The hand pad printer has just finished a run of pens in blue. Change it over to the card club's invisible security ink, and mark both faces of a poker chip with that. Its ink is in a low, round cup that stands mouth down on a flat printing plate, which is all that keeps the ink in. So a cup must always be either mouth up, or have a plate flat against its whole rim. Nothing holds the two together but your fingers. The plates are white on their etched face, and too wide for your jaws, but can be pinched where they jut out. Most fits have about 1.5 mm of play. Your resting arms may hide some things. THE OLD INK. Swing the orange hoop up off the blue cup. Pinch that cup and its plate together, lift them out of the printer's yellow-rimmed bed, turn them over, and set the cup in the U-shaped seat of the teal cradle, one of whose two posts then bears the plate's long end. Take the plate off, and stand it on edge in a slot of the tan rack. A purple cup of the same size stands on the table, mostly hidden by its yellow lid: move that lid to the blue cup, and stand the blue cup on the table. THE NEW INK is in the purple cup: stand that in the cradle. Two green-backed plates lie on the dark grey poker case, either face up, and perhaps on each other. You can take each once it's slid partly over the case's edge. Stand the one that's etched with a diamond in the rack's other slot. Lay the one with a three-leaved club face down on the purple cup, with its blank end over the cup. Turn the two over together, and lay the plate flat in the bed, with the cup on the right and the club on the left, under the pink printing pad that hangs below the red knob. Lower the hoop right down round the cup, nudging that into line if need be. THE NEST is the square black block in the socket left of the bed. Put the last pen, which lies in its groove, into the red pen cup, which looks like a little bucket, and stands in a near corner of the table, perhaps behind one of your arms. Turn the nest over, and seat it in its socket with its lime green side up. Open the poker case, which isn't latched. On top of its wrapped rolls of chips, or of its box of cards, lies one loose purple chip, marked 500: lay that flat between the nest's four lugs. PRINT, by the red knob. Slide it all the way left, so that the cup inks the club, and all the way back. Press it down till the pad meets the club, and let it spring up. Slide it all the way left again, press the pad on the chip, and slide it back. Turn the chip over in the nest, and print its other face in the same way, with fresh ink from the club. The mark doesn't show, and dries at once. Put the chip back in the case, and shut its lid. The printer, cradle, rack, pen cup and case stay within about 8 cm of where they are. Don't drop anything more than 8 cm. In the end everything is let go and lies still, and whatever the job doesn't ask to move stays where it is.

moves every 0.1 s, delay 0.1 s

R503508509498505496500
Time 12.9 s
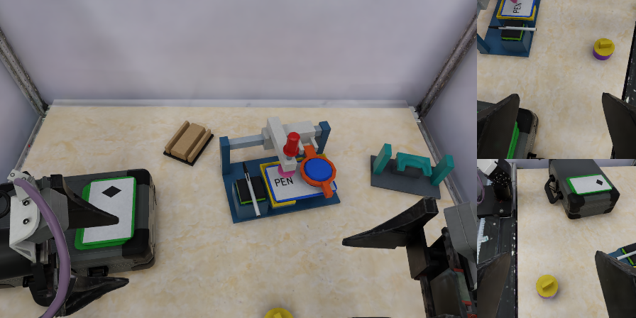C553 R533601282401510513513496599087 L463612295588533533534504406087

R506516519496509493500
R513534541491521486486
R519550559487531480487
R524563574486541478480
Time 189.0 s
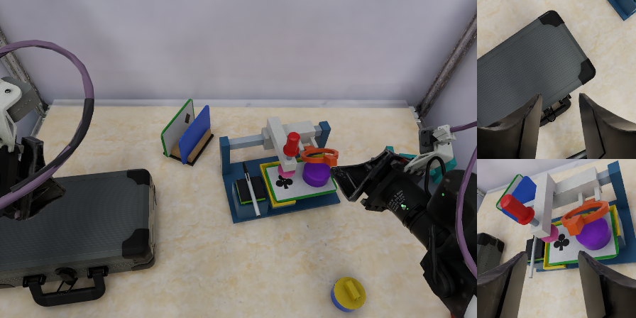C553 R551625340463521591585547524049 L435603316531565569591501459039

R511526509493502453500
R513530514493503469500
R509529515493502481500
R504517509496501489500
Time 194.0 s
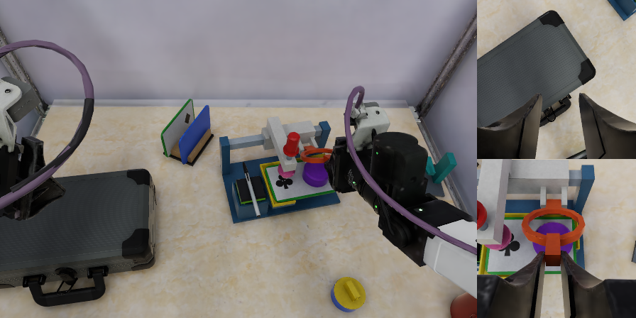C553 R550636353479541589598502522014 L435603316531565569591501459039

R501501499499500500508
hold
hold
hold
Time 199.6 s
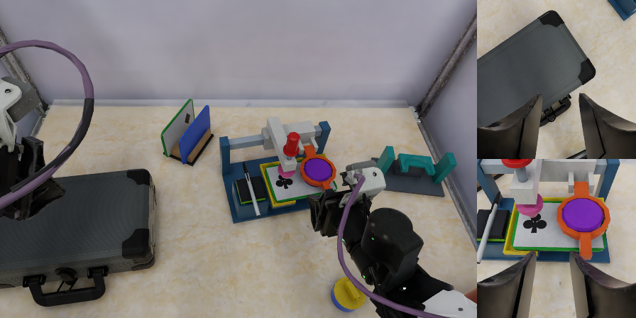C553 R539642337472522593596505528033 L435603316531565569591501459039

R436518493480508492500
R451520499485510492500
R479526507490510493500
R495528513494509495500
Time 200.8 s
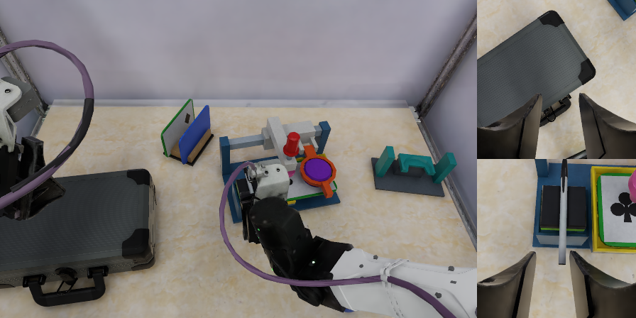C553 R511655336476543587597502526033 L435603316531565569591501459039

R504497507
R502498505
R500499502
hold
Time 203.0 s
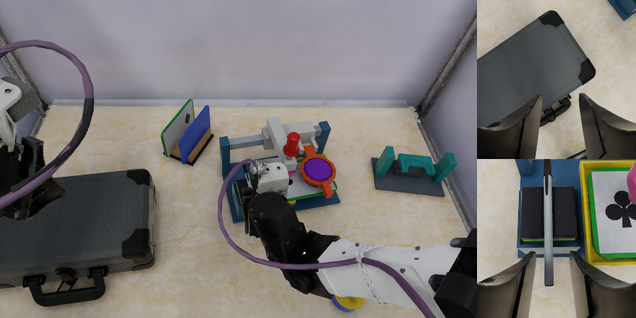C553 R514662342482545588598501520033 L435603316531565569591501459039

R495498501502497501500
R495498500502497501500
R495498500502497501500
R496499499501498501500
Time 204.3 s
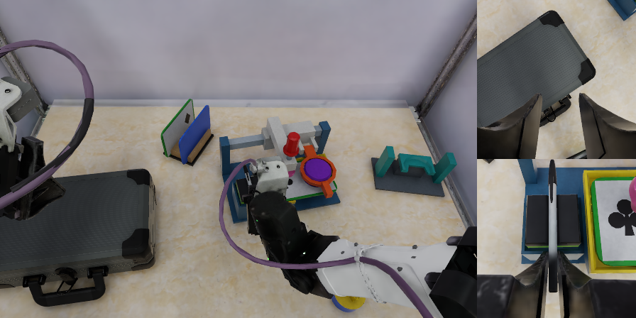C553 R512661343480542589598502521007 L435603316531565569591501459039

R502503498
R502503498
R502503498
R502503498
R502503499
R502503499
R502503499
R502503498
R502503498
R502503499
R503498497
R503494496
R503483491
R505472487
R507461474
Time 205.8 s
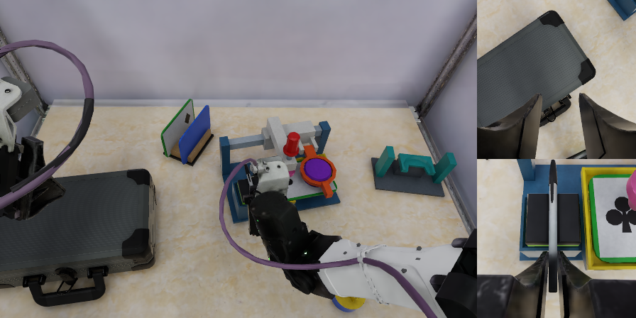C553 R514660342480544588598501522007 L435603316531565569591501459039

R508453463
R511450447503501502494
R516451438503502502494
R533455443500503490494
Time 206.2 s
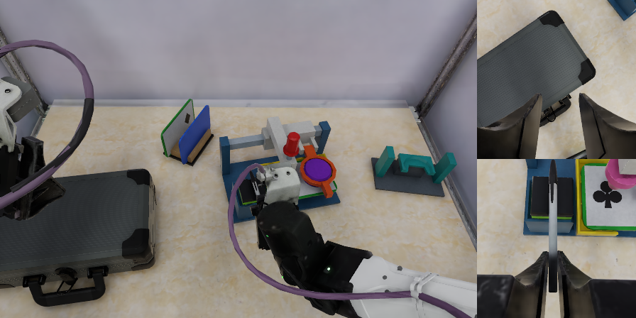C553 R517650329479545587597499524007 L435603316531565569591501459039

R548459452498505479494
R570463467492506462494
R582461477489505450494
R591459481483501444494
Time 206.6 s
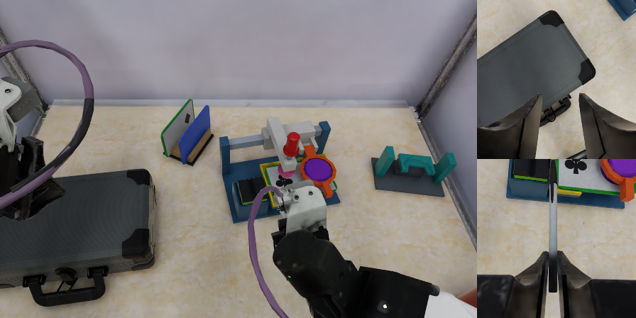C553 R529640314489552584595481524007 L435603316531565569591501459039

R600462479477497441494
R606466476470494443494
R605466473464490446494
R600468470458486454494
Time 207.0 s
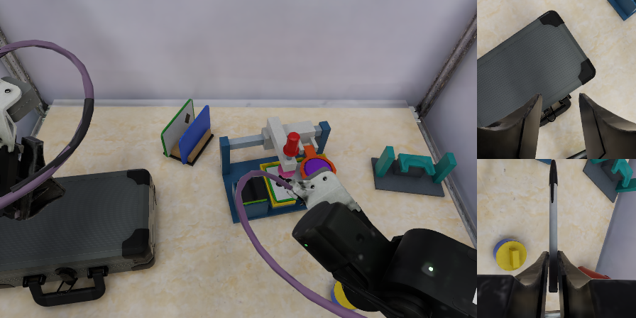C553 R557631309521567571574442533007 L435603316531565569591501459039

R595469468453483462494
R591472467450479472494
R588473467448476480494
R584475468448473490494
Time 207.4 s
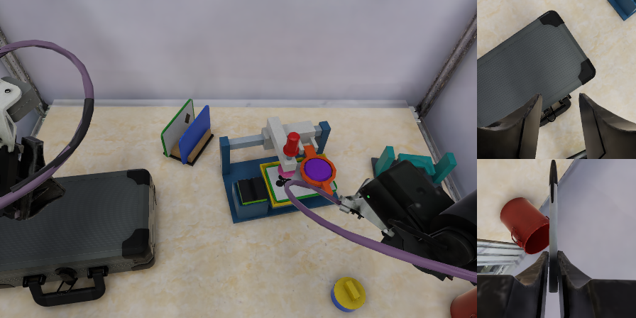C553 R589625301547579539547440565007 L435603316531565569591501459039

R580477470448470498494
R569485476454469505494
R562492482459469510494
R543500491470472510494
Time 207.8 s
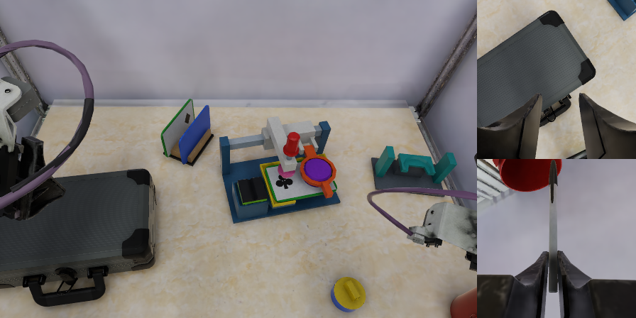C553 R614621289548588504537475590007 L435603316531565569591501459039

R524504501482476508494
R506500511493480505494
R500498512499487503494
R500497510501492501494
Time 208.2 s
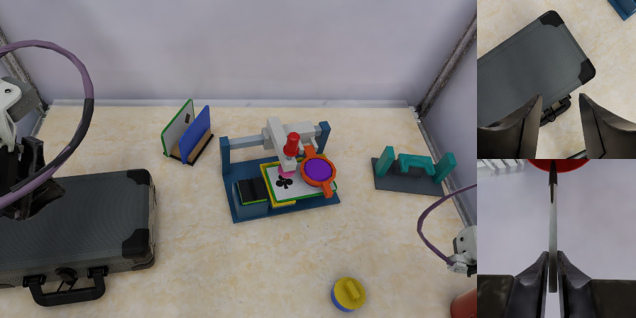C553 R623623286542590491522500598007 L435603316531565569591501459039

R500496509503495501494
R501496508503497500494
R501496507504498500494
R501496507504499500494
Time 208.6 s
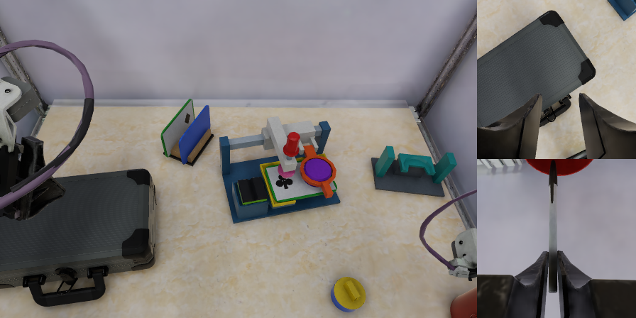C553 R623623286541591491517502599007 L435603316531565569591501459039

R501495506503499499494
R501495504
R501495503
R501496501
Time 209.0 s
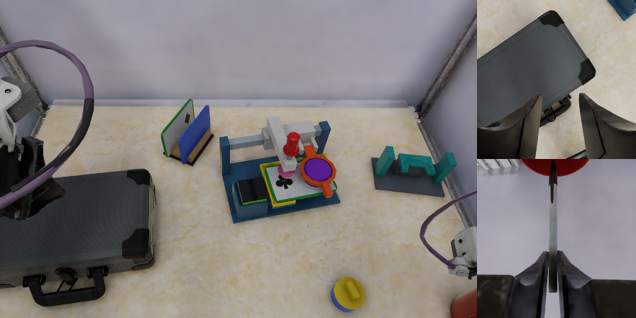C553 R623623288541591493516500599007 L435603316531565569591501459039

R501497500
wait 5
R500504499
R500509499
R500521499
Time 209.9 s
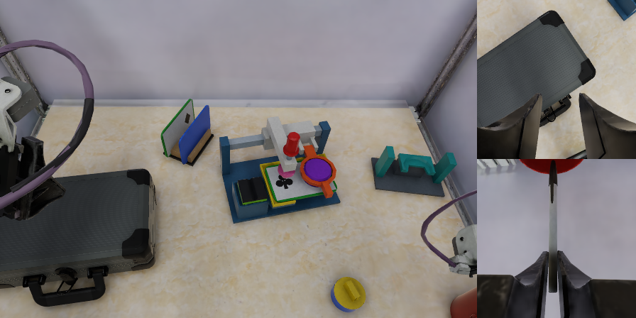C553 R623622288541591495516499599007 L435603316531565569591501459039

R500534498
R500545498
R501548500
R502547502
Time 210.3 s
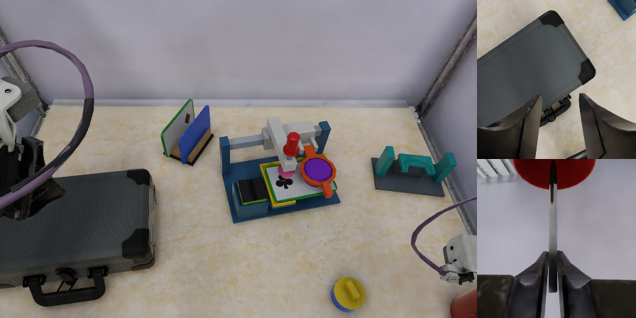C553 R623631287541591493516500599007 L435603316531565569591501459039

R502543503
R502534503
R502528503
R502524502
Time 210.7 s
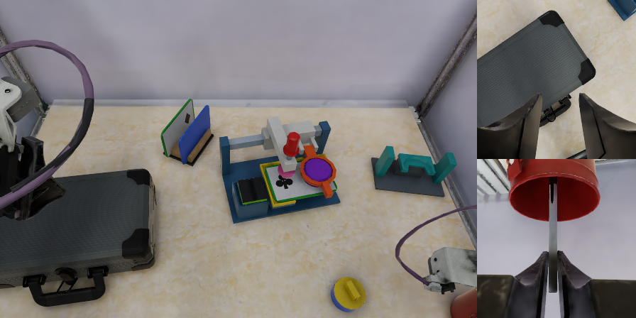C553 R623642288541591493516500599007 L435603316531565569591501459039

R501523500
R500522499
R499520498
R499517497
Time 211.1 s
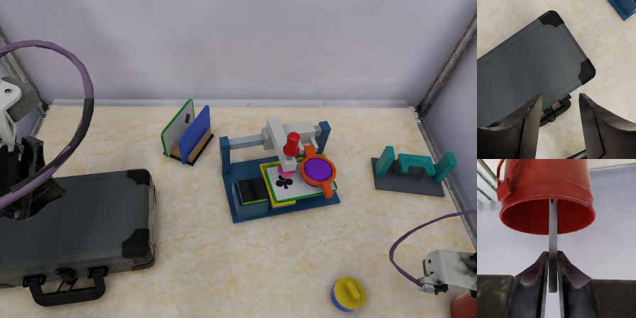C553 R623647289542591495516498599007 L435603316531565569591501459039

R499516496
R499517496
R499518495
R499517494
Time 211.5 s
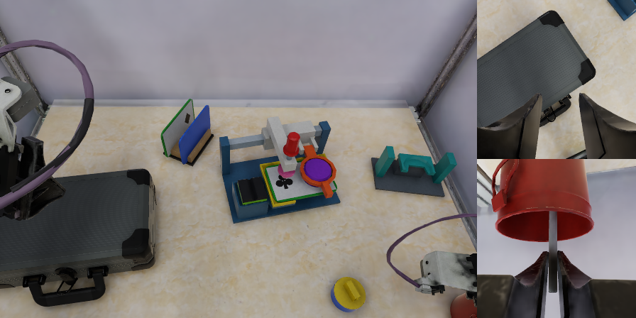C553 R623649289542591496516497599007 L435603316531565569591501459039

R498514494
R498512495497500501494
R498511495497500501528
R498511494497501501528
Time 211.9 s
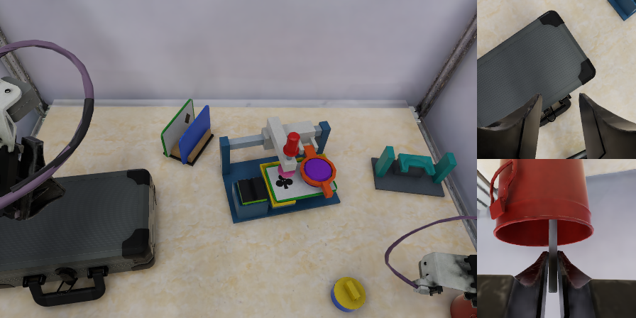C553 R624650290542591497516496599008 L435603316531565569591501459039

R498511493497501502525
R498509494497501501500
R499505496
R499503499
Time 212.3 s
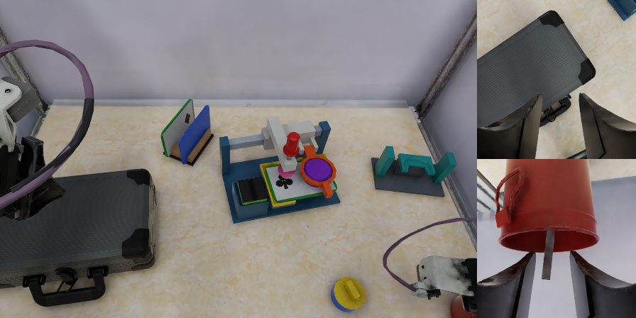C553 R623652288542591495516498599034 L435603316531565569591501459039

hold
hold
hold
hold
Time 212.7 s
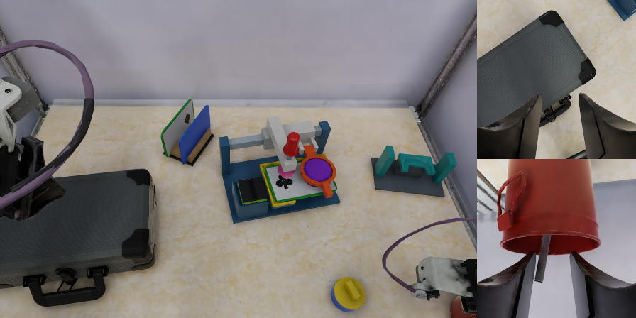C553 R623653288541591494516498599034 L435603316531565569591501459039

hold
R500491499 L509504504500503500500
R500483499 L518509508500506500500
R495466500502499503500 L540520518500513499510
R491448502506499504500 L558532527500519499510
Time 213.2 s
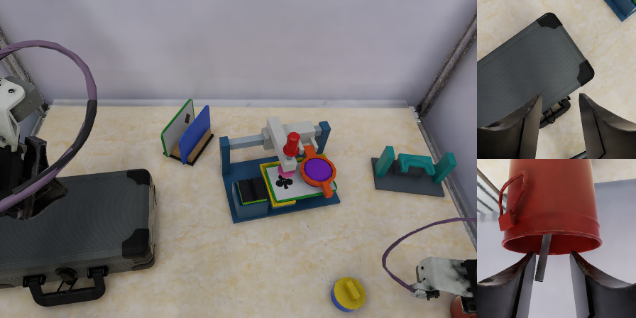C553 R623652288541591494517499599034 L437603316533565569589501455040

R467445504517498516509 L570541535500522499514
R442453503526497528509 L574541540502523498508
R415466500532494542515 L576537542505523497512
R399474502536491551509 L578533543506524496507
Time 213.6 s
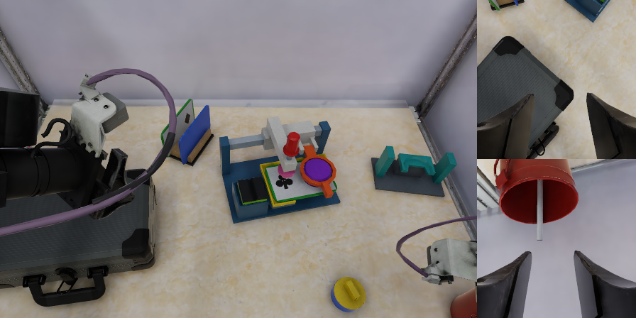C553 R617637290532594511517483597044 L458616324549567555576498435056

R389477506535486557516 L582532541506527495512
R385476509534483561510 L584533539506529494507
R382471510531478564516 L586528539507530493512
R382467510529474565510 L588520540510531492507
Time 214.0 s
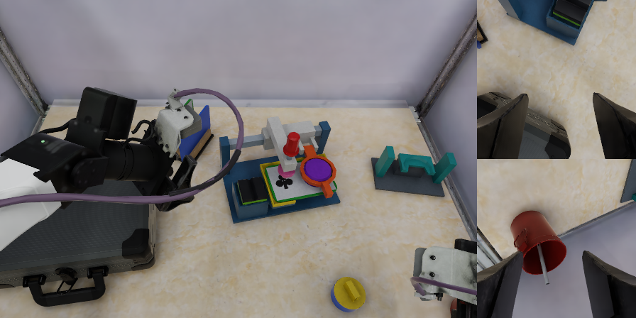C553 R589631290486589543519460590061 L480633336561568540558494419069

R381465508526468565516 L586516538510530491511
R383463505524464564510 L583518534509530491507
R402461504520467553510 L565522523507524492507
R424459504517473544500 L548525514506519493500
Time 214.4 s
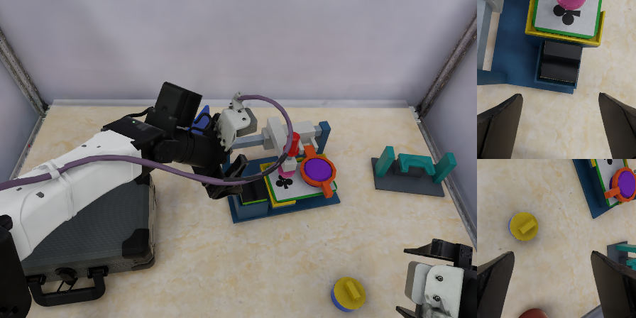C553 R558627290432557546520454587079 L504643349573564525535496407080

R454462506513483530500 L528519503504513495500
R474469506509490520500 L518509500504509495500
R485474503507494512500 L514499500504507496500
R489480499505494509500 L512495498504505496500
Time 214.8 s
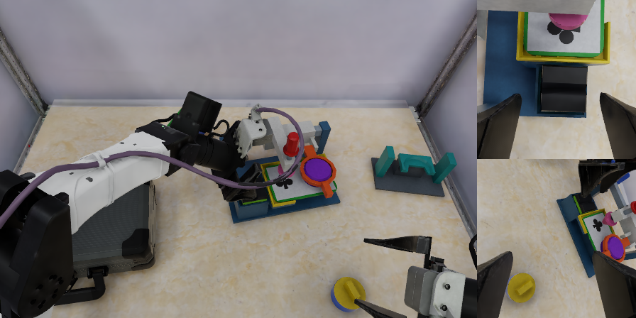C553 R546621292414534539520452585082 L510652352577562519526496404082

R490485497504494507500 L510497496502505497500
R491487495503494506500 L509498496502504498500
R492490496503495505500 L509500494501504498500
R494492496502496503500 L508500494500504498500
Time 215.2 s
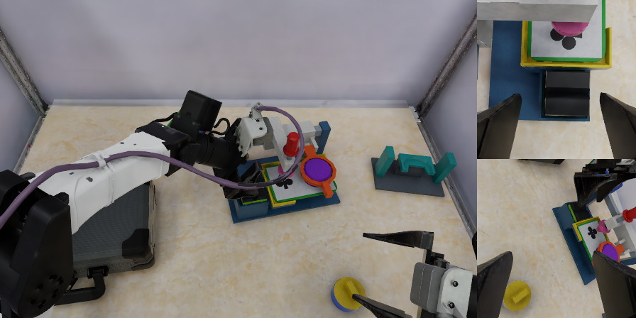C553 R544618292412529538520451585082 L511651353578560519525499403082

R496495497502497502500 L507500494500504498500
R498498498 L504501495500503499500
L502502498
L500503499
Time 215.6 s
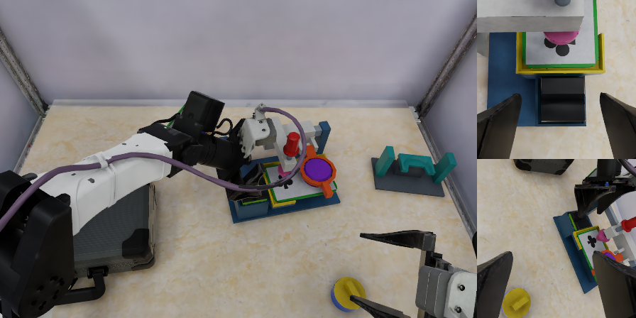C553 R543617291410526535519450585082 L513650352579558517522499402082

L499504499
L499504500
L499504499
L499504499
L499503499
L499502500
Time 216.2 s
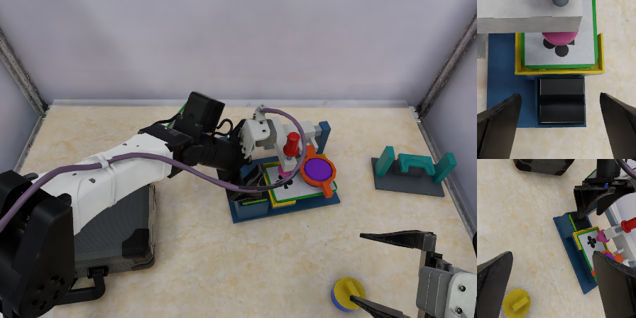C553 R543617291410526535519450585082 L513650352580558517521499402082

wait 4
L497503499
L495505499501499501500
L493512499
L493513501502499501500
L495507504504499500500
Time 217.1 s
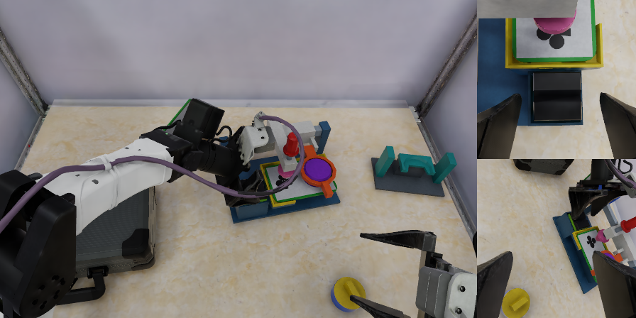C553 R543617291410526536519450584082 L512655350579560515521497402082

L497504506504498500500
L498504508504498500500
L498504508504498500500
L498506508503498500500
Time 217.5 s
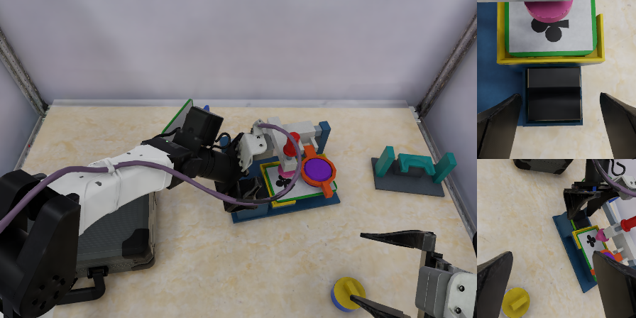C553 R543617291410526536519450584082 L512658349579560516521498402082

L497508507503498500500
L497509507502498501500
L497509506502498501500
L497505507502498501500
